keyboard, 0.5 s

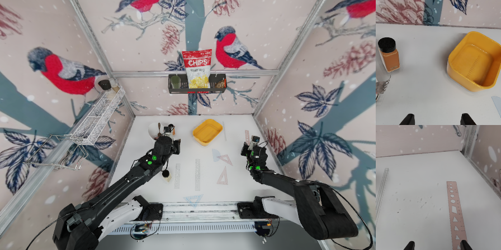R 397 673 404, 25 33 91, 97 -3 -26, 40. L -76 570 368, 28 47 84, 96 -21 -20, 39. Camera 798, -1 76 65, 100 1 0

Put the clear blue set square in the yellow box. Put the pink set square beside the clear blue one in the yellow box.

R> a80 f11 s27 k32 q27 l11 x1 L> d56 f77 s122 k15 e33 j23 x1
